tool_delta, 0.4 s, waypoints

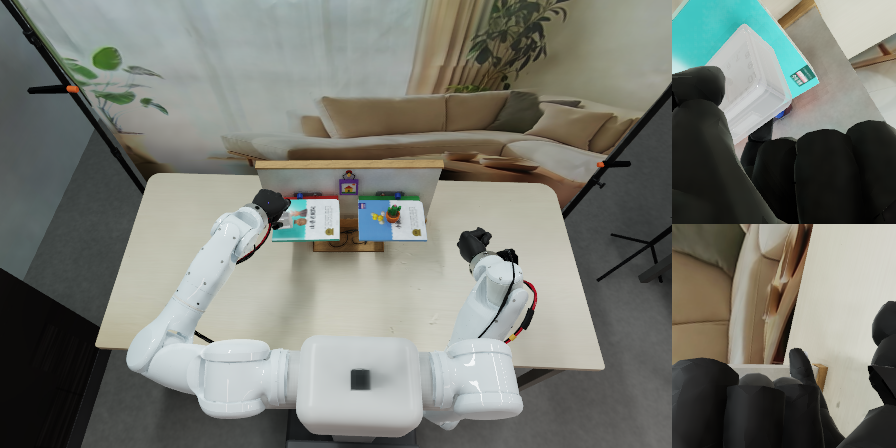R 399 1005 559, 61 67 41, 55 1 -84, 58, tips -23 -117 200, -18 -186 197, -20 -127 109, -5 -129 101, 11 -124 92. L -185 1021 648, 33 94 6, -5 -4 100, 25, tips -23 119 189, -26 154 184, -34 122 110, -15 126 104, -3 128 97. Camera 1277, -2 85 52, 100 2 0

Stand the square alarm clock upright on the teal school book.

R500500500500500500503t501499500i501501500 L447525509501505503485t500500500l500500500
